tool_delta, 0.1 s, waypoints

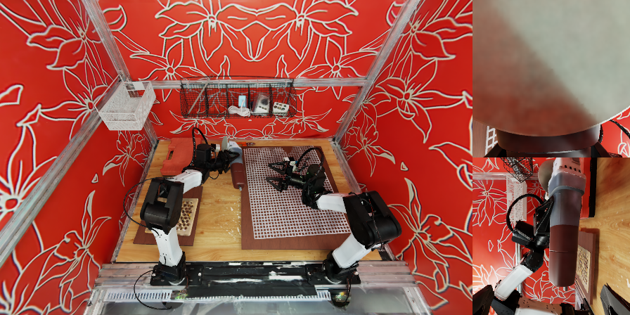R 138 676 486, -94 2 35, 1 100 -2, 94. L -13 711 594, 80 31 51, 32 -94 6, 58. Camera 872, -1 76 65, 100 1 0

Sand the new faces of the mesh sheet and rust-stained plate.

R500500500500500500499 L474556511473499500460
